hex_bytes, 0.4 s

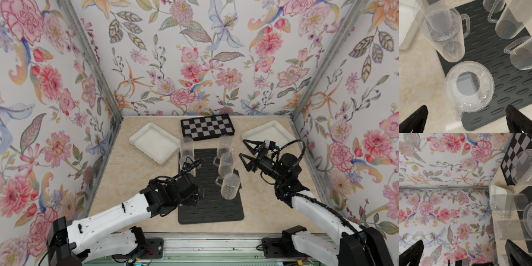R 184 638 440, -71 2 70, 1 100 -2, 92. L -57 735 311, 18 80 57, 95 0 -31, 91. Camera 901, 0 77 64, 100 0 0

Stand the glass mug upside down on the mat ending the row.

8008008008008008000007CB7FA72F83B7D3820008
